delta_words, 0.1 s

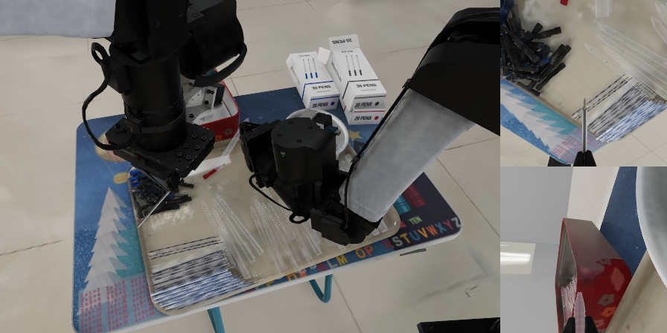R 9 424 423, -44 22 87, 24 96 -12, 9. L -88 365 266, -2 100 -1, 88 1 -47, 2. Camera 491, 3 78 63, 100 -4 0

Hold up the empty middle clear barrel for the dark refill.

R left 9 up 32 away 7 tipaway 4 cw 2 tipleft 8 close 9 L right 11 up 1 away 16 tipaway 1 ccw 1 close 2
